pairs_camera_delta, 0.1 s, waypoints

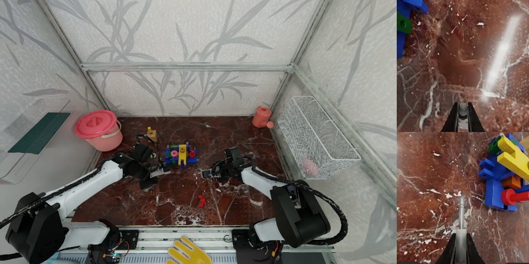R 58 208 786, -66 24 71, -16 -97 18, 12. L -206 238 730, 30 54 79, 32 72 -62, 9. Camera 797, 0 -64 -77

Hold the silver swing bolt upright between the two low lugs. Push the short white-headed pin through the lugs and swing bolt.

R: position x=-19 y=-28 z=+10 rotation rx=+8.3 ry=-2.9 rz=+4.2 grip=-11 | L: position x=+22 y=-19 z=-19 rotation rx=+4.0 ry=+10.9 rz=-9.6 grip=-9
